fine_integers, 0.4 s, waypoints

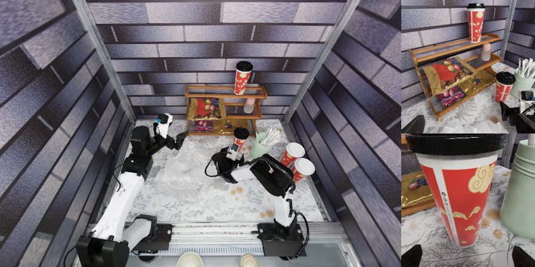R 403 -139 83, 84 -50 -21, -52 -85 -3, 94. L 340 168 371, 78 -61 -13, -62 -79 0, 95. Camera -125 69 899, 64 0 -77, 0 -100 0
40299,-13895,8268,21378,-6280,17350,9394,33980,16790,37110,19718,-6811,17243,9458

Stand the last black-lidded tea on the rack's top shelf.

40687,-13356,8794,20731,-6191,17517,9438,33978,16788,37102,19702,-6817,17227,9462
